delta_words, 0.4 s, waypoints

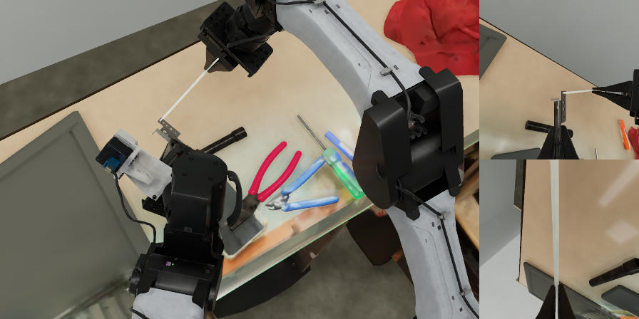R -45 669 412, -51 86 0, 71 42 -56, 5. L -93 632 255, -25 50 83, 62 -58 53, 7. Camera 775, 0 94 35, 100 0 0

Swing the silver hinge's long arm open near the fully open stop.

R right 11 up 60 near 6 tipaway 18 cw 6 tipright 11 close 5 L left 2 up 5 away 1 tipaway 1 ccw 1 close 7
